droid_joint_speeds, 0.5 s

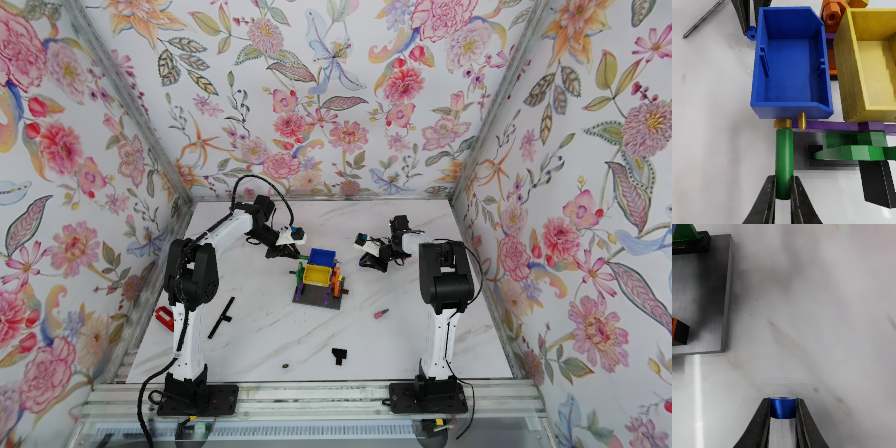R joints 4 121 76 -30 -42 -65, 417 -162 36, 16 68 -72, 97 -25 -3, 18. L joints -16 129 106 -62 43 82, 405 71 102, -12 -67 -73, -98 17 0, 12. Camera -120 -61 901, 64 0 -77, -1 -100 0

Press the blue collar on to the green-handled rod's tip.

[0.14, -0.22, -0.10, -0.07, 0.01, 0.07, 1.00, 0.00, 0.00, 0.00, 0.00, 0.00, 0.00, 1.00]
